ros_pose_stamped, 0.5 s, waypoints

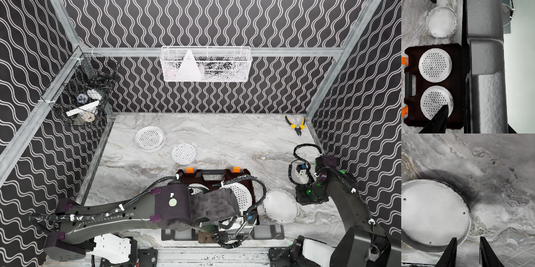R 199 -354 81, 15 2 -99, 9 -100 -1, 30. L 49 -17 257, 9 -47 -88, -99 2 -11, 51. Camera -123 48 879, 64 0 -77, 0 -100 0
right_pose: {position: {x: 0.1994, y: -0.3537, z: 0.0805}, orientation: {x: -0.996, y: -0.043, z: -0.077, w: 0.007}}
right_gripper: {position: 0.0301}
left_pose: {position: {x: 0.0487, y: -0.0166, z: 0.2567}, orientation: {x: 0.669, y: -0.701, z: 0.207, w: 0.132}}
left_gripper: {position: 0.0513}

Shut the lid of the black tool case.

right_pose: {position: {x: 0.1991, y: -0.3531, z: 0.0802}, orientation: {x: -0.996, y: -0.042, z: -0.076, w: 0.003}}
right_gripper: {position: 0.0297}
left_pose: {position: {x: 0.0522, y: -0.0191, z: 0.2601}, orientation: {x: 0.671, y: -0.695, z: 0.219, w: 0.138}}
left_gripper: {position: 0.0502}
